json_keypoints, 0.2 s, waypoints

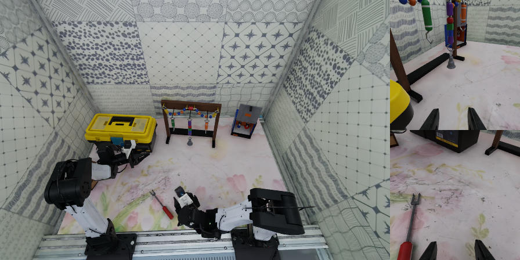R 165 20 84, 74 50 -45, 57 -82 4, 39. L 378 193 139, 39 -92 -9, -92 -39 1, 31. Camera -97 -28 876, 64 -4 -77, -4 -100 2
{"right": {"points": [75.9, -39.7, 137.8, 148.3, 44.3, 83.2, 182.2, -4.5, 85.5]}, "left": {"points": [331.3, 302.6, 150.2, 354.3, 182.6, 139.6, 401.3, 202.5, 139.3]}}

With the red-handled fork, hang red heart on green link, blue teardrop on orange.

{"right": {"points": [49.8, -11.4, 122.9, 117.3, 76.6, 68.3, 153.4, 29.7, 69.5]}, "left": {"points": [331.5, 302.6, 151.3, 353.4, 182.2, 140.7, 401.6, 202.4, 140.3]}}
